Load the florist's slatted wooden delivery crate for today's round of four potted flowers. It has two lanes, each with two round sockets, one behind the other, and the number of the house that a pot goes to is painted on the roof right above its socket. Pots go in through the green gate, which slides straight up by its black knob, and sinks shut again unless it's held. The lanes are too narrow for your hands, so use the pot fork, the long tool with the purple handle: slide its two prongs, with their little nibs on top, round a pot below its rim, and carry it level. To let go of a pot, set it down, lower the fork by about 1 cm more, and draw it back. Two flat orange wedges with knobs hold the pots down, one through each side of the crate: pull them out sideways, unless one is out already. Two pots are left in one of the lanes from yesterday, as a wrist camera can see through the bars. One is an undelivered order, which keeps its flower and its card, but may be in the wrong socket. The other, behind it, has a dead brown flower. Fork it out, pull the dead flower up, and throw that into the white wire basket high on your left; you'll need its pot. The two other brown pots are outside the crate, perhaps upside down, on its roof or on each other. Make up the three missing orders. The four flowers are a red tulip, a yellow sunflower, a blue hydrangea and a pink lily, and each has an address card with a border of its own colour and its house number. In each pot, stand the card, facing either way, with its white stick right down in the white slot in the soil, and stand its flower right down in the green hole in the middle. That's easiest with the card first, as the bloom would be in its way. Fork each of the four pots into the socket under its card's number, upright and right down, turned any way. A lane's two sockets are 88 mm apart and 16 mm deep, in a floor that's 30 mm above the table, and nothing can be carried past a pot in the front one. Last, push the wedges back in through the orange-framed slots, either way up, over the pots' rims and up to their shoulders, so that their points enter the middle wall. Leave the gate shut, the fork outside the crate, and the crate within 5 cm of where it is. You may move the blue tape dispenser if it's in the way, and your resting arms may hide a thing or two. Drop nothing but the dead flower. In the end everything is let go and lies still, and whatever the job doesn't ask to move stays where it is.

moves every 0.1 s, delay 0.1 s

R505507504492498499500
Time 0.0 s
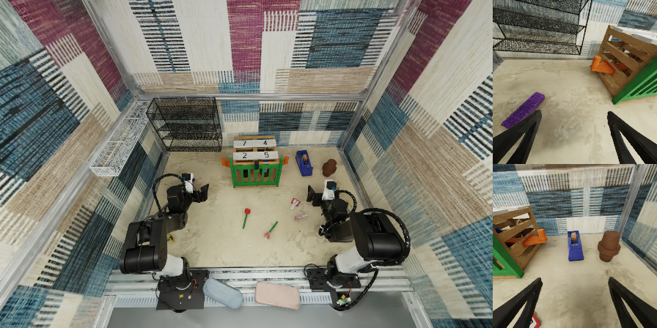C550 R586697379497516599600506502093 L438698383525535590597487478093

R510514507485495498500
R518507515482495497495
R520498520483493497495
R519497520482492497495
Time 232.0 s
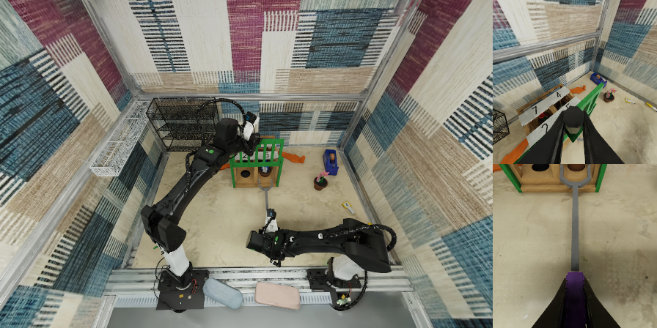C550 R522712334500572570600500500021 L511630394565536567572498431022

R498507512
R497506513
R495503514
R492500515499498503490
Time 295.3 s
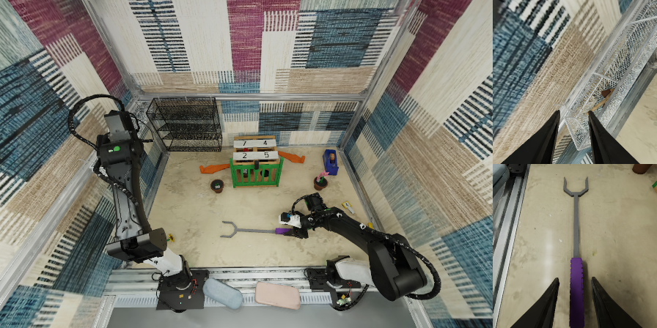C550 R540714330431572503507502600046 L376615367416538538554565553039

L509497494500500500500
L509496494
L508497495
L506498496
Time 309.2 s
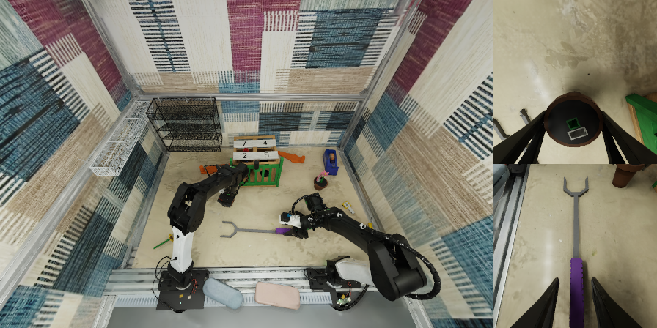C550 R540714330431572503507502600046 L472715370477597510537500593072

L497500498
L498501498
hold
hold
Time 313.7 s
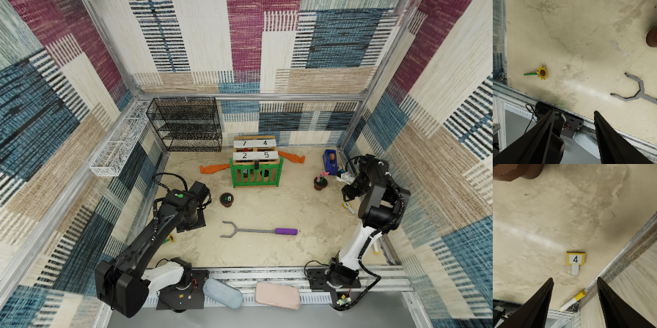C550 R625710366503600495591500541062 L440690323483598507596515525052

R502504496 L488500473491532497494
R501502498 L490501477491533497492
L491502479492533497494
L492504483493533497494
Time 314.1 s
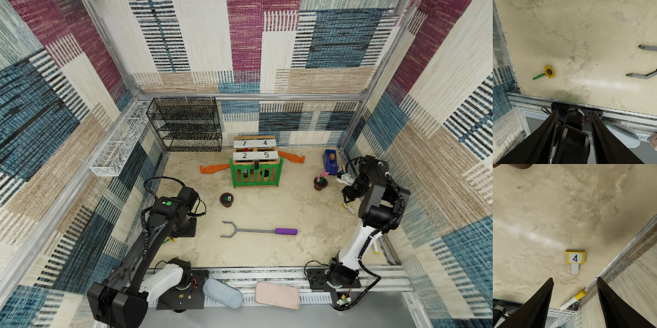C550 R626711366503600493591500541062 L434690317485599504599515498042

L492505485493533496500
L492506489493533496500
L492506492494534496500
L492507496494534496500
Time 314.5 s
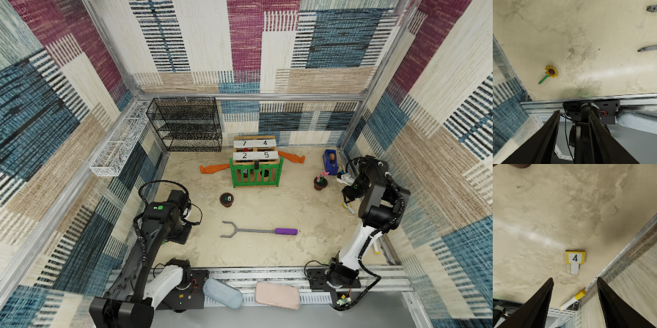C550 R626711366503600493591500541062 L429692313486599501595514472039

L491507499495534496500
L489509503496534496500
L487510507497534496500
L484512512497534496500
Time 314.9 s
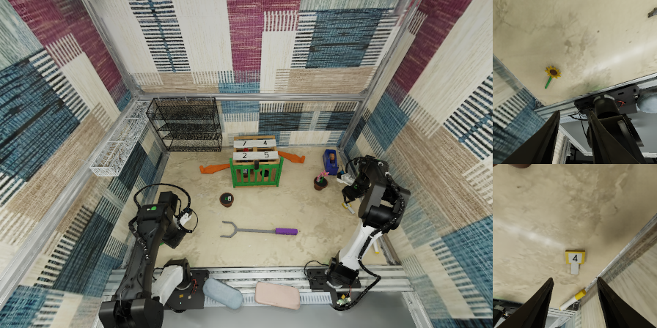C550 R626711366503600493591500541062 L423694311486599497585511448039

L482513516498534497500
L478516520498534497500
L473517523499533497500
L472516524500529498500
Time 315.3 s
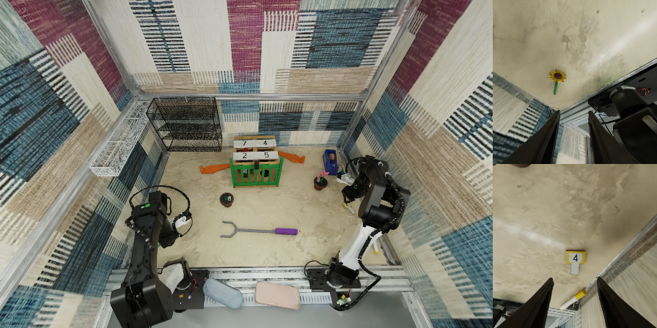C550 R626711365503600493591500541062 L415699314487599493569504427039

L474514524501525498500
L479511521502521499500
L483509518503516499500
L489509513503512499500
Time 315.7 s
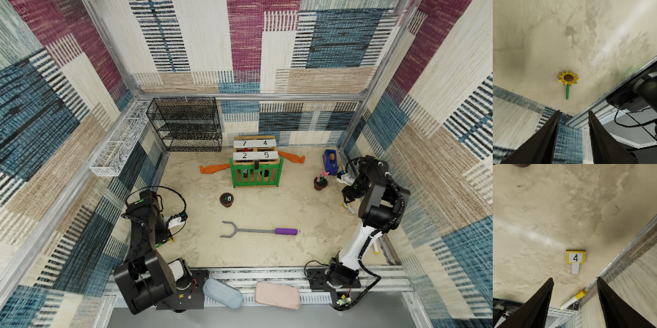C550 R626711365503600493591500541062 L408703319487599492555500416039

L493509509503509499500
L497511506502507498500
L498511504501505498500
L499511504501504498500
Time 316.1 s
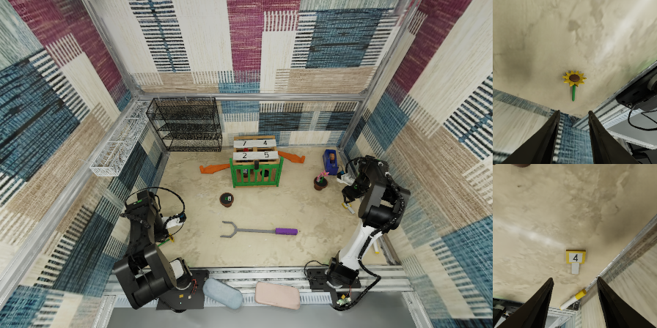C550 R626711365503600493591500541062 L405706320487599493550500413039

L499510503501503498500
L499510503501503497500
L500508503501503497500
L501505504502503498500
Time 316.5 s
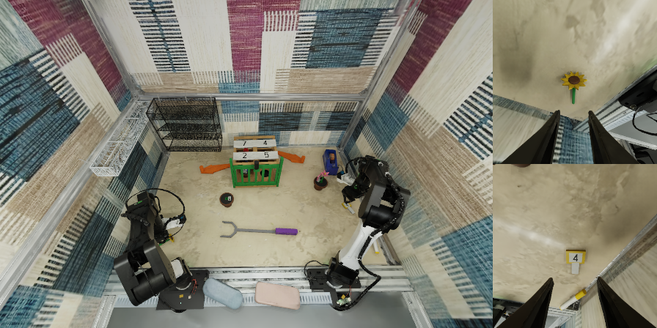C550 R626711365503600493591500541062 L404708319487599491549499413039

L502503503502502498500
L502502503502502498500
L502501503502502498500
L503502503502502498500
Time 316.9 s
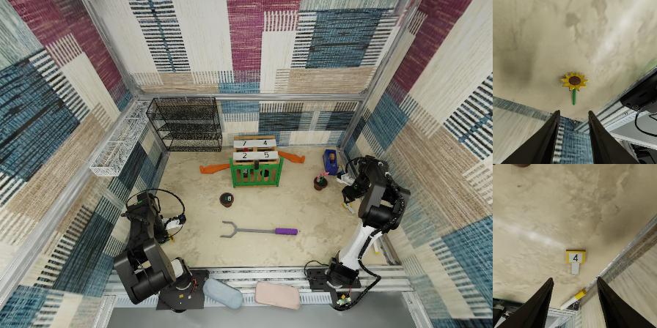C550 R626711365503600493591500541062 L404709320487599492548499412039

L502501502
L502501502
L502500502
L502500502
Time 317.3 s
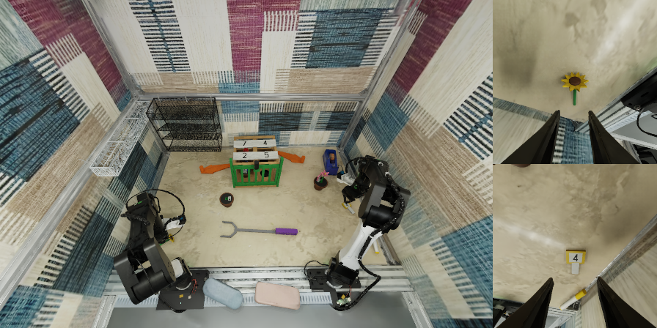C550 R626711365503600493591500541062 L404709320487599492547499412039

L502500501
hold
hold
hold
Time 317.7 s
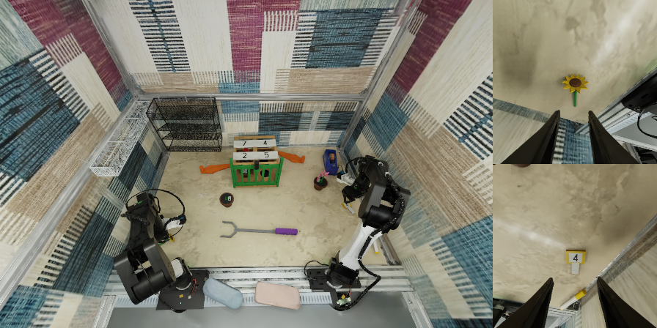C550 R626711365503600493591500541062 L405709320489599493547499412039

hold
R502508502501501500500
R504517505503501499500
R504524504502501499495
R503526502501501500495
R504523503
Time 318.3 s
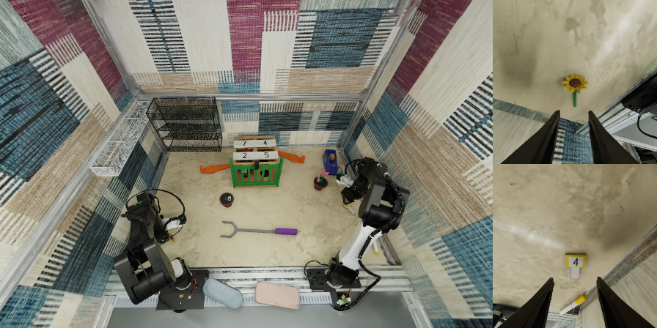C550 R626716365503600493591500540058 L405709320488599493547499412039

R504519503
R503513503
R502512502
R502511501
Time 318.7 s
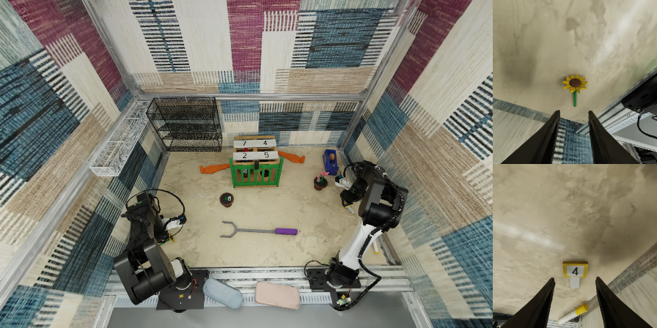C550 R626720365503600494592500540058 L405709320488599493547500412039

R501513500
R501514499499500500500
R501514499
R501511499
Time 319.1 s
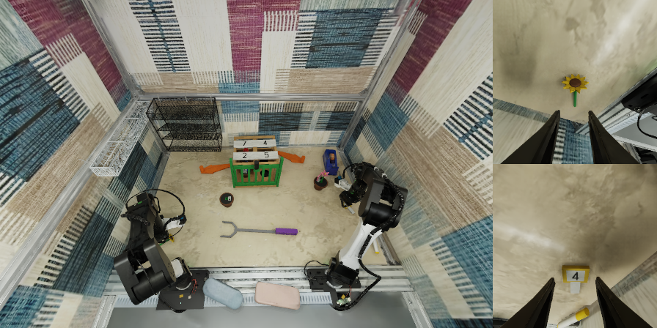C550 R626723365503600494592500540058 L405709320488599493547500412039

R501508499
R502505500
R502505500
R501505500
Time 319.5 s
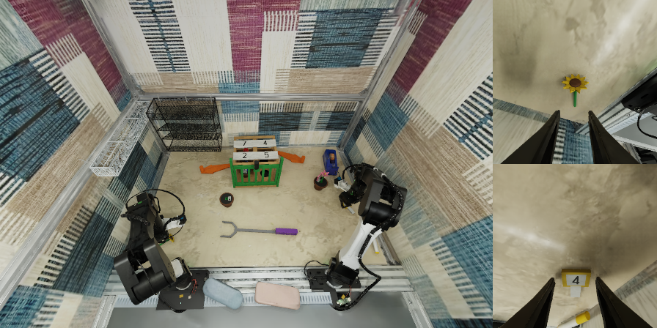C550 R626723365503600493592500540058 L405709320488599493547500412039

R501505499
R501504499
R501503499
hold
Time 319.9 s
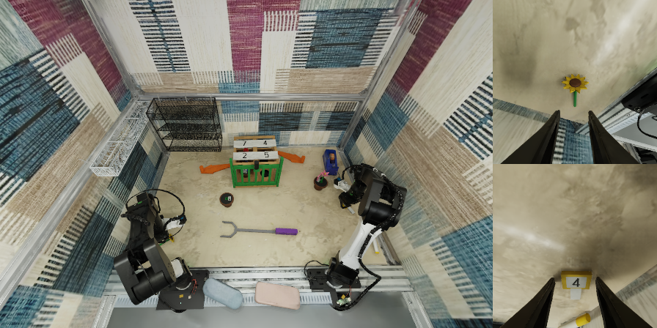C550 R626724365503600493592500540058 L405709320488599493547500412039

hold
hold
R501500499500500500460
R501500499499500500460
R500500499499500500461
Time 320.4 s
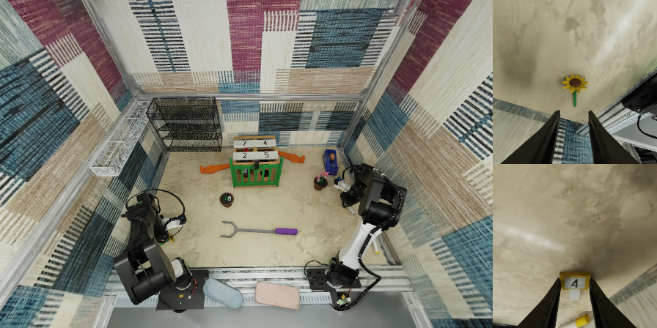C550 R626724365503600494592499540037 L405709320488599493547500412039

R499500499499500500464
R499500499499500500464
R499500499499500500464
R496488496500497503490
R493477494502494505490
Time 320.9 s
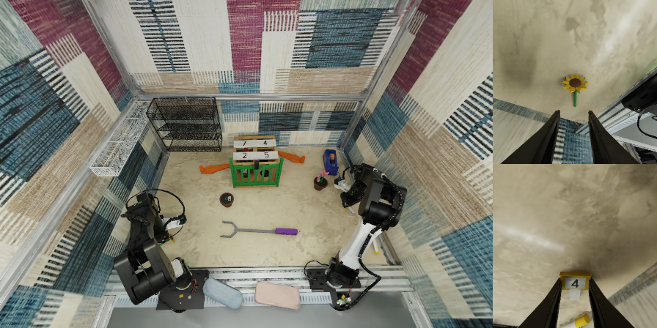C550 R626724365503600494592500540037 L405709320488599493547500412039

R489473481504493508490
R487470472508493510490
R485468464511493511490
R487474477510493509490
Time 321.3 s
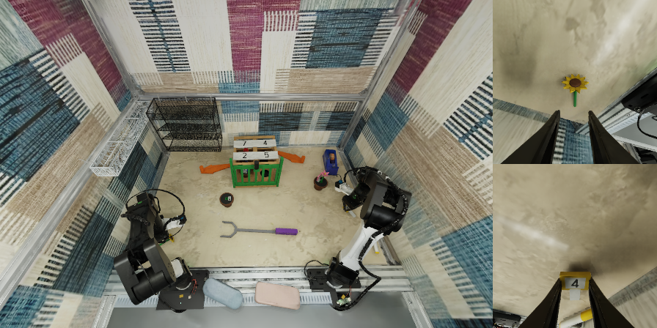C550 R624720355494600494590508543037 L405709320488599493547500412039

R481478482511493510490
R473481483512492511490
R470481479512493512490
R466477488514493512490
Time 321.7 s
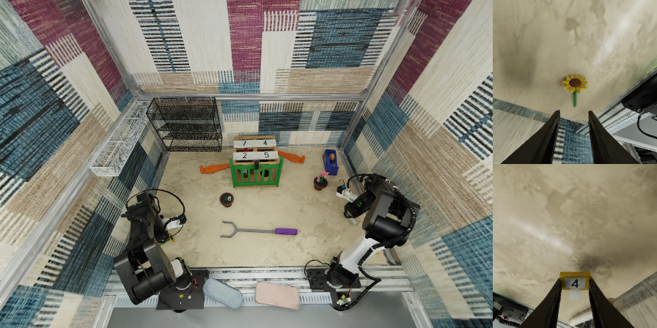C550 R617717346484599499586515548037 L405709320488599493547500412039

R460477497514492512490
R453480500513492512490
R449482503512492512490
R447482506512493512490
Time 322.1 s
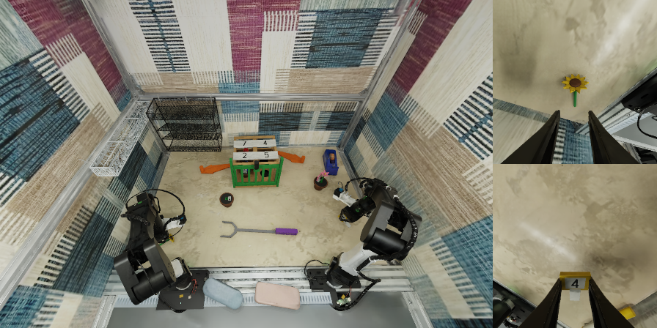C550 R606713344474596507581518555037 L405709320488599493547500412039

R449482509512495512490
R450483512512496512490
R451483516512497511490
R450483519512497511490
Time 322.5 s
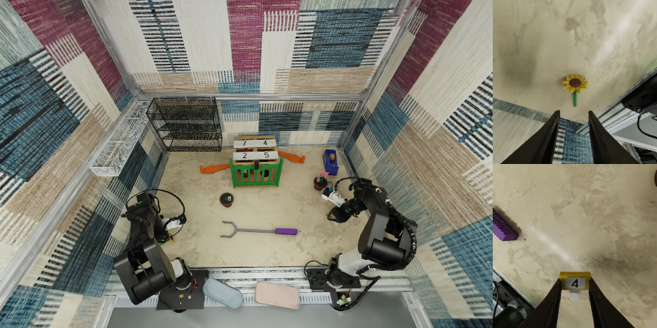C550 R591711345464593510575522563037 L405709320488599493547500412039

R450483520512498511490
R451483520512498511490
R451482520512498511490
R465483517511500509490
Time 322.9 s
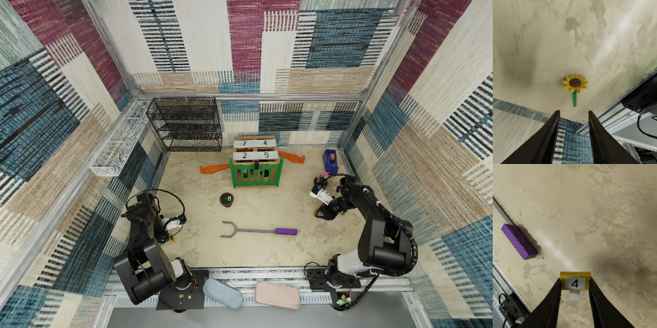C550 R577709348456589512569525568037 L405709320488599493547500412039

R465483518511500509490
R461482518511499510490
R454481519512498511490
R463482516511498510490
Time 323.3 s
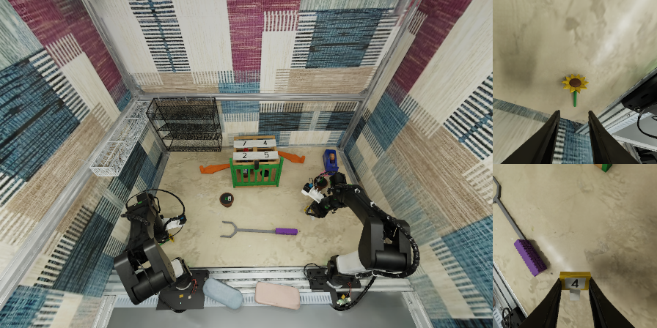C550 R566708351451586514565526571037 L405709320488599493547500412039

R464480517511499510490
R460479518512498511490
R453478519512496512490
R461480516511497511490
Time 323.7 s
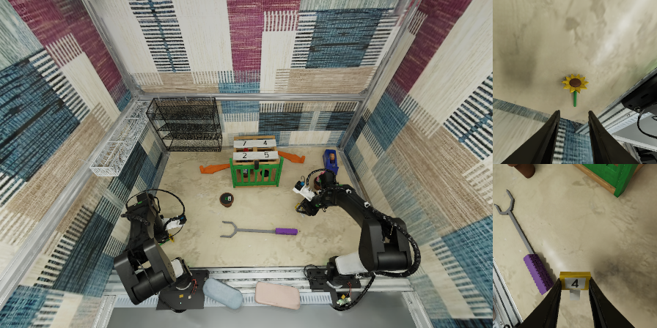C550 R555707354445582516561526575037 L405709320488599493547500412039

R463479518510498511490
R459480518510497512490
R452479519511496513490
R461480516510496512490
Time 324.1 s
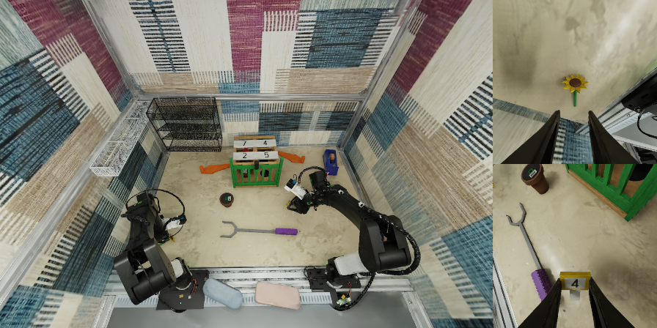C550 R544705356440578518556526579037 L405709320488599493547500412039

R461476519511497512490
R458474520511496513490
R451472522512495514490
R458471520512495513490
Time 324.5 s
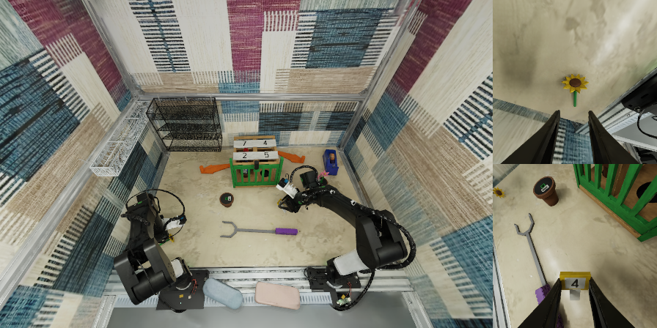C550 R534705358434573517551527581037 L405709320488599493547500412039

R458467522513495515490
R455464522514494516490
R448463523515492518490
R456465519514493516490
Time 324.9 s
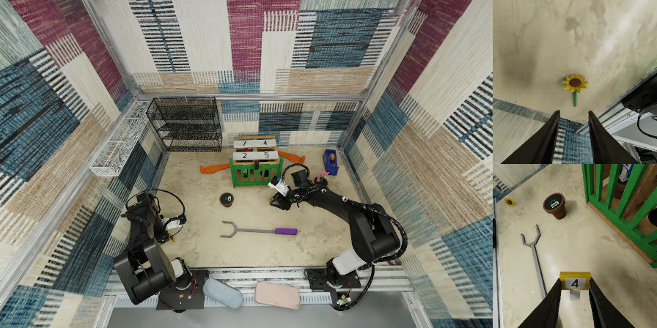C550 R523703361428567517545526585037 L405709320488599493547500412039

R456465519516491519490
R456465518517490521490
R460466516516491519490
R462466514518489521490
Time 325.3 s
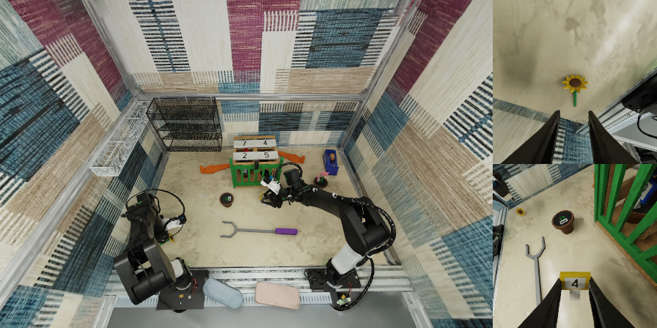C550 R514703364420558516536525590037 L405709320488599493547500412039

R466464514520488524490
R472467512517490521490
R476471509517489521490
R478473506518488522490
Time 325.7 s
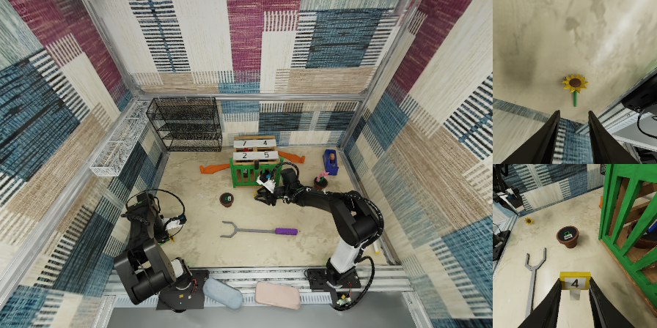C550 R507700368412544516527520594037 L405709320488599493547500412039

R479476505519486524490
R481477503519485524490
R486472501516488520490
R489469502517489519490
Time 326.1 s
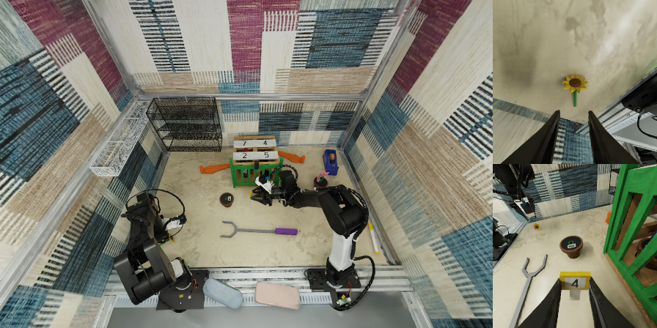C550 R502702369404528509514515598037 L405709320488599493547500412039

R491470503517489520490
R493478504515490518490
R494482503513491515490
R494476503513493513490
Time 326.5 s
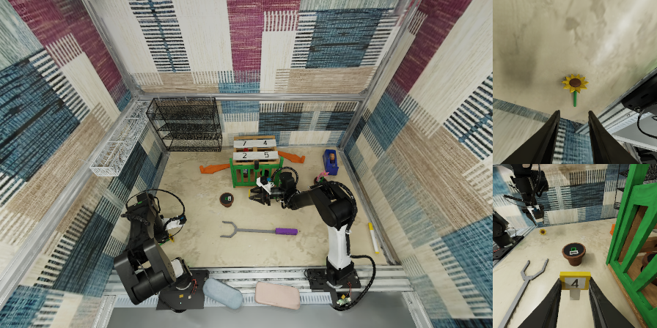C550 R501704369401517503505512599037 L405709320488599493547500412039

R495470503513495511490
R496470504512496509490
R497473503510497507490
R497477503509498506490
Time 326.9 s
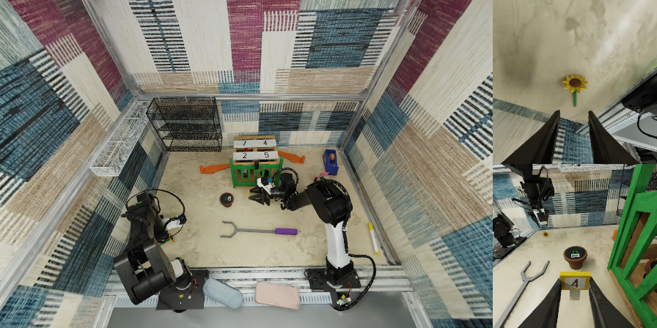C550 R500702370401512501502507600037 L405709320488599493547500412039

R498479503508498505490
R498482503507499504490
R499486502506499503490
R500491501504500502490
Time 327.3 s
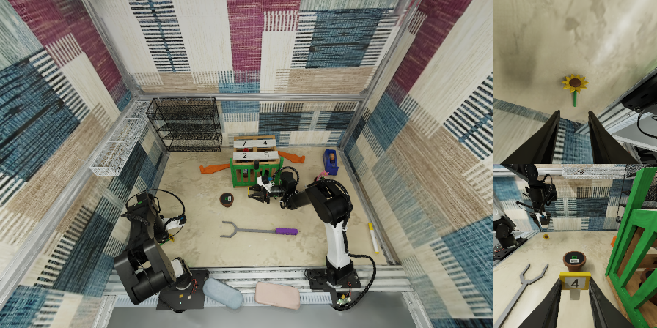C550 R499698370400508500500502600037 L405709320488599493547500412039

R500493501
R500495501
R500496500
R500497500
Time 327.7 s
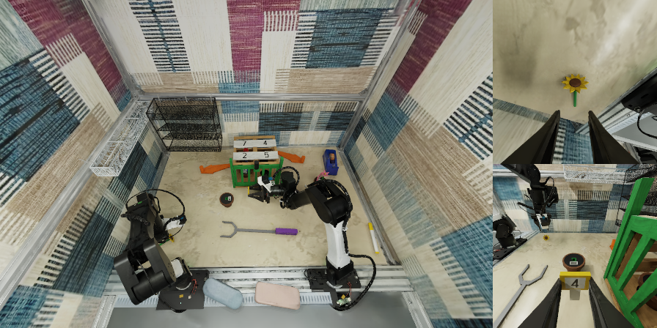C550 R499697370400507500500501600037 L405709320488599493547499412039

R500497500
R500497500
R500497500
hold
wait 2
